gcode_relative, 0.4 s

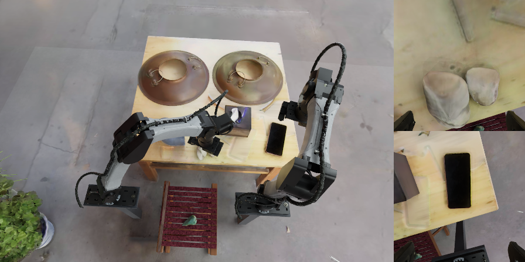R 252 -378 705, 19 -6 -98, -31 -95 0, 92. L 215 -66 524, 11 -4 -99, -40 -92 -1, 92. Camera -193 -42 1437, 47 2 -88, 5 -100 1

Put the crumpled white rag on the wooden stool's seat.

T1 G91 G1 X0.0 Y0.0 Z0.0 A0.0 B0.0 C0.0 S92.8
T2 G91 G1 X0.0 Y-0.2 Z-12.9 A-0.3 B-0.3 C-0.1 S92.7
